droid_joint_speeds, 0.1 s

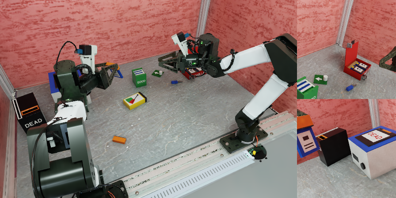R joints 16 77 36 39 -50 10, 316 -80 252, 40 91 -3, 89 -40 -20, 46. L joints -8 63 35 30 49 -11, 308 132 294, 54 -84 1, -83 -53 18, 51. Camera -322 261 701, 68 -30 -67, -41 -91 -1

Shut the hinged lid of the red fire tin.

[-0.35, 0.22, 0.48, -0.82, 0.46, -0.29, 0.51, 0.54, 0.00, 0.26, -0.76, -0.46, 0.31, 0.57]
